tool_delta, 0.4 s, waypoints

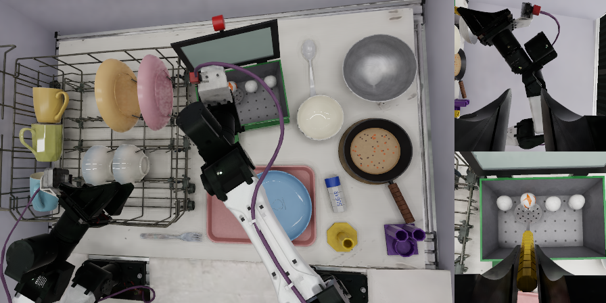R -137 679 158, -11 64 76, 99 1 13, 16. L -318 537 -21, 60 -2 80, -12 -99 7, 33. Camera 876, -19 98 8, 98 19 0

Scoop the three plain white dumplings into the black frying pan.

R509498511501501499484 L501500500500500500501
